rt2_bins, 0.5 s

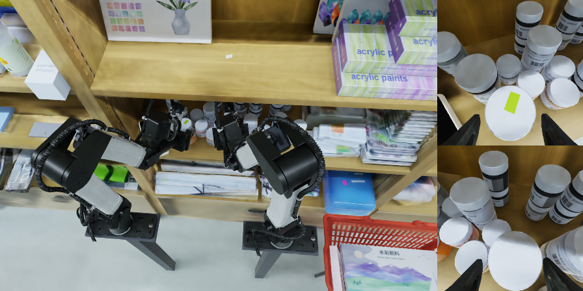R 337 -61 85, 78 17 -60, 22 -98 1, 67. L 325 93 89, 75 -27 -60, -34 -94 0, 67. Camera -214 -112 946, 49 8 -87, 9 -100 -4

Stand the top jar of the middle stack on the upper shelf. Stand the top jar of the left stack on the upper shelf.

0 130 128 125 127 130 127 96 129 127 124 129 130 128 93
